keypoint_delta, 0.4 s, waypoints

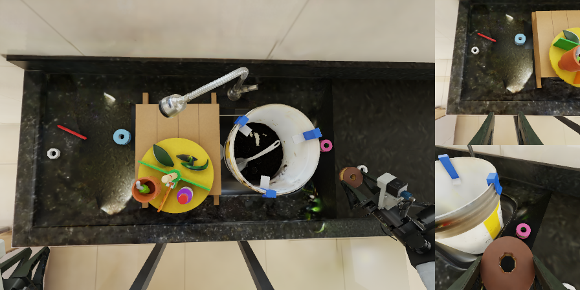R 422 567 -46, -43 50 75, 88 3 48, 57. L -319 430 -174, -2 82 57, 100 1 1, 30. Camera 692, 6 99 8, 100 -6 0

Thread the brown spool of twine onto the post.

R446470499524503506448500472 L500500500496500500505500500
